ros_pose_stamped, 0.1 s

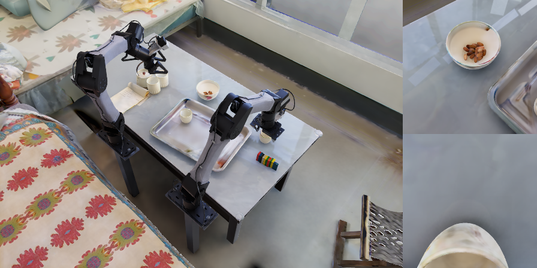R 457 -254 48, 17 0 -99, -1 -100 0, 86. L 341 257 225, 61 -49 -62, -62 -79 1, 86. Camera -387 -638 1106, 47 43 -77, 68 -74 0
right_pose: {position: {x: 0.4569, y: -0.2540, z: 0.0479}, orientation: {x: -0.996, y: 0.004, z: -0.086, w: 0.000}}
right_gripper: {position: 0.0863}
left_pose: {position: {x: 0.3406, y: 0.2572, z: 0.2255}, orientation: {x: 0.852, y: -0.292, z: 0.409, w: 0.145}}
left_gripper: {position: 0.0864}

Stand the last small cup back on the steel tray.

right_pose: {position: {x: 0.4593, y: -0.2540, z: 0.0323}, orientation: {x: -0.996, y: 0.003, z: -0.092, w: 0.000}}
right_gripper: {position: 0.0871}
left_pose: {position: {x: 0.3406, y: 0.2571, z: 0.2253}, orientation: {x: 0.852, y: -0.292, z: 0.409, w: 0.145}}
left_gripper: {position: 0.0868}
